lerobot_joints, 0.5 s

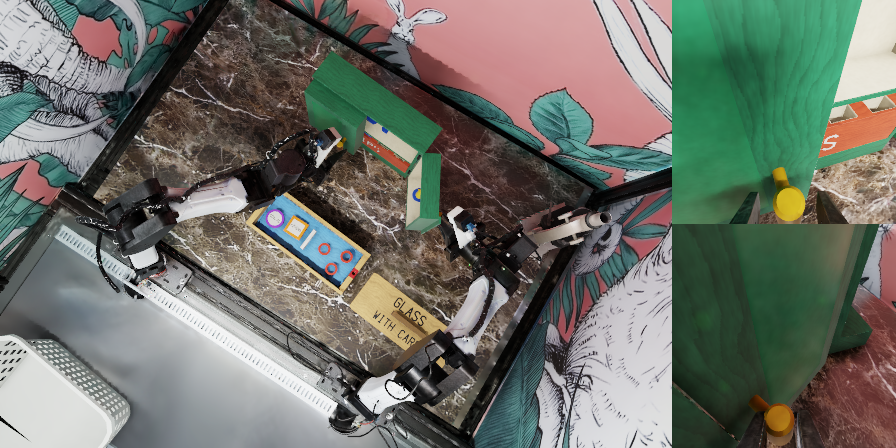R joints -11 119 87 -38 -68 -68, 456 -240 137, 31 87 -38, 94 -35 -2, 16. L joints -31 108 60 25 -11 -3, 471 53 135, 86 -32 -39, -35 -94 -1, 33. Camera 203 -116 1229, 10 7 -99, 53 -85 0
{"right_j1.pos": -11.3, "right_j2.pos": 118.8, "right_j3.pos": 86.6, "right_j4.pos": -38.4, "right_j5.pos": -67.6, "right_j6.pos": -68.2, "right_grip.pos": 18, "left_j1.pos": -30.7, "left_j2.pos": 108.2, "left_j3.pos": 60.4, "left_j4.pos": 25.5, "left_j5.pos": -10.9, "left_j6.pos": -3.0, "left_grip.pos": 36}

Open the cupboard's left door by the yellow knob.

{"right_j1.pos": -11.3, "right_j2.pos": 118.8, "right_j3.pos": 86.6, "right_j4.pos": -38.5, "right_j5.pos": -67.6, "right_j6.pos": -68.6, "right_grip.pos": 13, "left_j1.pos": -30.7, "left_j2.pos": 108.6, "left_j3.pos": 60.5, "left_j4.pos": 26.5, "left_j5.pos": -10.8, "left_j6.pos": -3.2, "left_grip.pos": 23}
